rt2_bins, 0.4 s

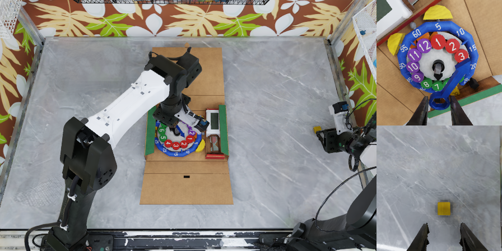R 332 -447 48, 61 10 -79, 17 -99 0, 42. L 352 38 104, -1 -1 -100, -85 52 0, 24. Camera -4 -2 854, 41 -1 -91, -1 -100 0

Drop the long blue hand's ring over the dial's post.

0 128 128 128 128 128 128 140 128 127 120 128 128 119 255
